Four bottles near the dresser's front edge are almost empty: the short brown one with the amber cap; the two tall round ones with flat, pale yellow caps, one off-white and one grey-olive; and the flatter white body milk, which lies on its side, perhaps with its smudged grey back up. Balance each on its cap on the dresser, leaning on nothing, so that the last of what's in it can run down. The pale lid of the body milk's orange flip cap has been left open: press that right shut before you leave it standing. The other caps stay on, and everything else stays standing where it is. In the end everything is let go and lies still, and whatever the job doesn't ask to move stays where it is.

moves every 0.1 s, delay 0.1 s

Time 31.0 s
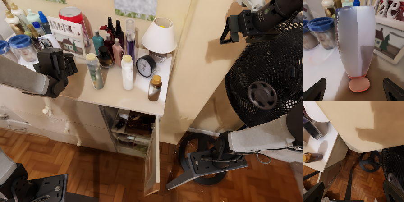C555 R569565356490588547598500520092 L407621376455538581587500549091

L511481443499503497500
L525477441498508496500
L538476445498512496500
L555476456496517496500
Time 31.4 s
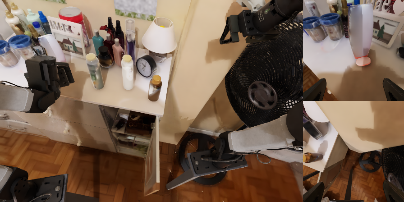C555 R569565356490588547598500520092 L413616358461544581590502543091

L565476464496521495500
L570476480495520494500
L572471494495518493500
L564466515497511492500
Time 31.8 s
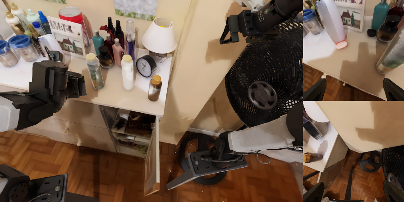C555 R569565356490588547598500520092 L435611346481554582598505519091

L554467526497505491500
L535480523497500493500
L523486518498498494500
L511490509500497495500
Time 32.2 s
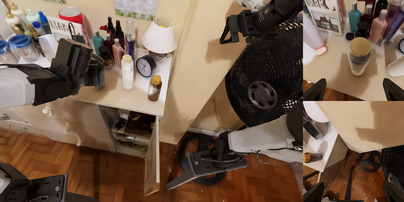C555 R569565356490588547598500520092 L451604352491560580599501510091

L506492505501498496500
L503494502501498497500
L502494502
L502494502
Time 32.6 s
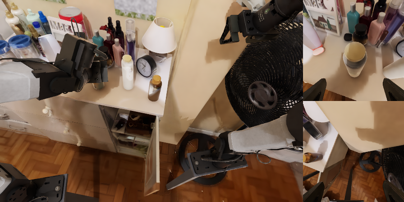C555 R569565356490588547598500520092 L453603354491560579599499512091

L502494501
L502495501
L501497501
hold
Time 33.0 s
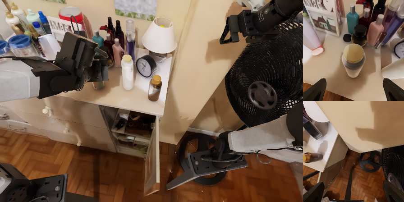C555 R569565356490588547598500520092 L453602354492560580599497512091

hold
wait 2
L499494500500499498500
L499488501500499495500
L496473506501496487500
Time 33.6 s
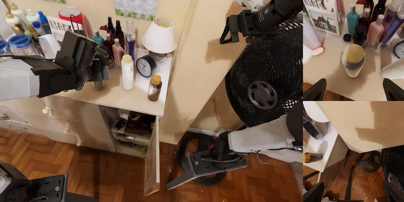C555 R569565356490588547598500520092 L453601354492561579599497513091

L493461509502494481500
L480460518503489478500
L470464524502485479500
L456480531500482484500
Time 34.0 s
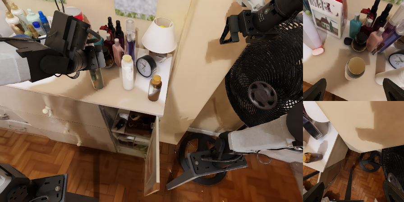C555 R569565356490588547598500520092 L450592358493562578596483522091

L449495537498480488500
L443517538492480495500
L441526537489482499500
L442528535488485504500
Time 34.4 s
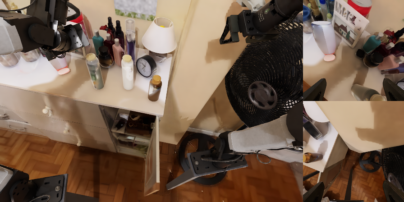C555 R569565356490588547598500520092 L432591370481567572586476545091

L443529532487487507500
L450528526488490509500
L455525521488493510500
L466517513491495508500
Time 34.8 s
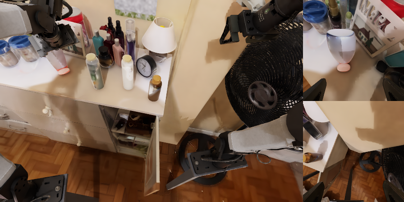C555 R569565356490588547598500520092 L415602381467575557579489560091

L474510509494497507500
L484504504497499505500
L489501502498500504500
L491501500498500503500
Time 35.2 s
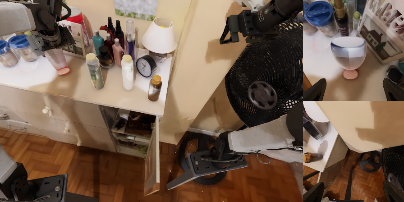C555 R569565356490588547598500520092 L410605384462577552578496563091

L491502500
L491503499
L491503499
L493502499
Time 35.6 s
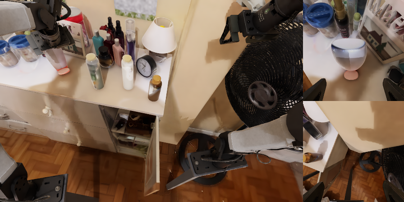C555 R569565356490588547598500520092 L409605384461576551578498563091

L496502499
hold
hold
hold
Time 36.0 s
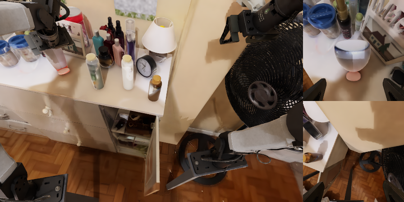C555 R569565356490588547598500520092 L408605384460576551578499563091

L496505503
L493509506500499499500
L488518514
L485524521500500498500
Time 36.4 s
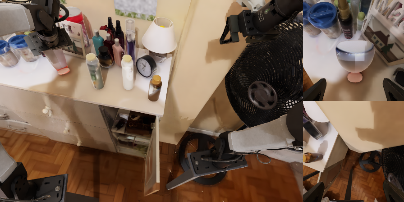C555 R569565356490588547598500520092 L405607385459577549577500564091

L487524521
L490522518
L496513514501502498500
L500506512502502498500
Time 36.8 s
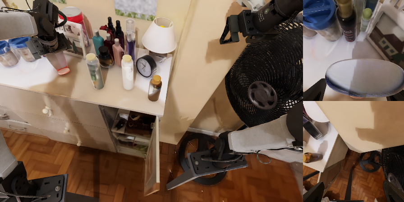C555 R569565356490588547598500520092 L399616390458578547576501565091

L503501509502502498500
L504498507502502498500
L504498505502502498500
L504498505502501498500
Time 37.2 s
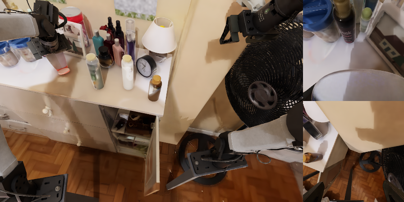C555 R569565356490588547598500520092 L399618391459578547576501565091

L504499504502501498500
L503499504502501498500
L503499503
L502500502
L502500501
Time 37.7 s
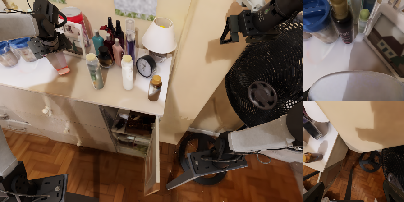C555 R569565356490588547598500520092 L400618392460578549577500564091

hold
hold
hold
R500500500500500500460 L500500500500500500460
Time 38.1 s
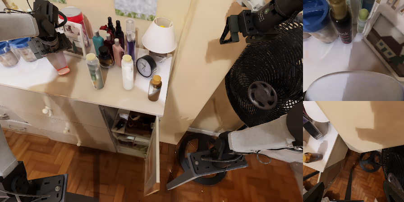C555 R569565356490588547598500520092 L400617392460578549577499564091

R500500500500500500460 L500500500500500500460
R500500500500500500460 L500500500500500500460
R500500500500500500460 L500500500500500500460
R500500500500500500460 L500500500500500500460
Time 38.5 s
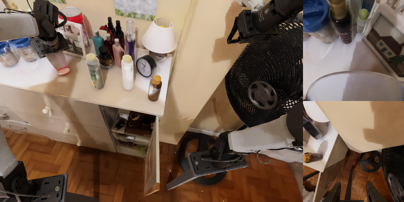C555 R569565356490588547598500520031 L400617392460578549577499564071

R500500500500500500478
hold
hold
hold
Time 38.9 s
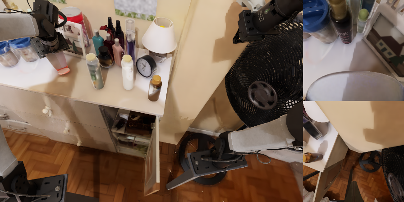C555 R569565356490588547598500520000 L400617392460578549577499564071

hold
R492500500501498501500 L500491500
R484500500502497503500 L500483500
R461500501504492507500 L505460495502503497490
R442501499506489511500 L508438492506505494490
R426500497506487516500 L517418484512510488490
